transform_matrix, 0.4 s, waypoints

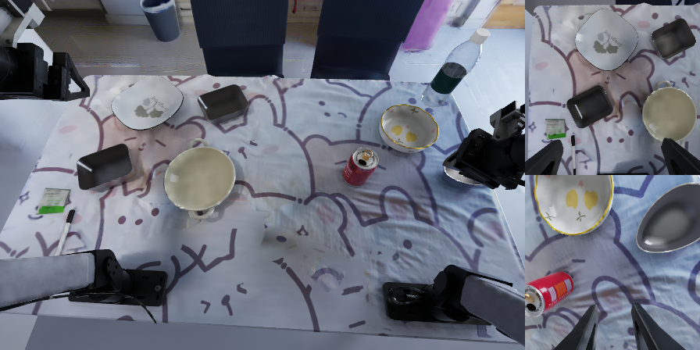R 247 -363 147, 37 4 -93, -45 -87 -21, 34. L 273 369 308, 46 -2 -89, -1 -100 2, 92. Camera -32 5 617, 46 5 -89, 5 -100 -3
right matrix: 0.816 -0.446 0.368 0.247 -0.493 -0.869 0.040 -0.363 0.302 -0.214 -0.929 0.147; gripper: 0.034
left matrix: 0.889 -0.005 0.459 0.273 0.004 -1.000 -0.019 0.369 0.459 0.018 -0.888 0.308; gripper: 0.092

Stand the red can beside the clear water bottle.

right matrix: 0.819 0.097 0.566 0.254 0.042 -0.993 0.110 -0.270 0.572 -0.066 -0.817 0.151
left matrix: 0.889 -0.005 0.459 0.273 0.004 -1.000 -0.019 0.369 0.459 0.019 -0.888 0.308
